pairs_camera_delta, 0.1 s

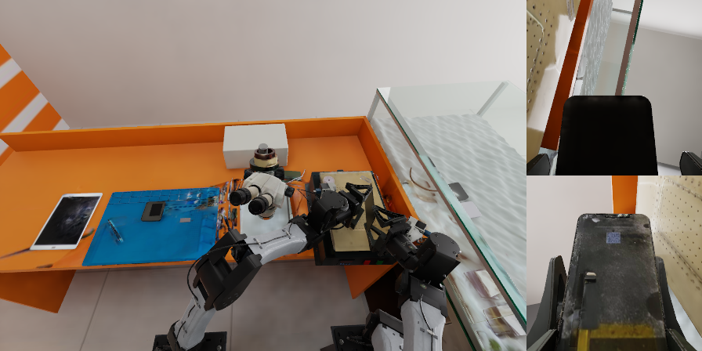R 311 121 685, -35 -59 73, -2 78 62, 72. L 309 74 734, 86 -31 40, 0 -79 -62, 91. Camera 841, -2 -63 -78

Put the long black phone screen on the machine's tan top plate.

R: position x=+6 y=-3 z=-4 rotation rx=+1.2 ry=+1.6 rz=-3.0 grip=-7 | L: position x=-3 y=+4 z=-6 rotation rx=+1.5 ry=-1.3 rz=-0.2 grip=+1
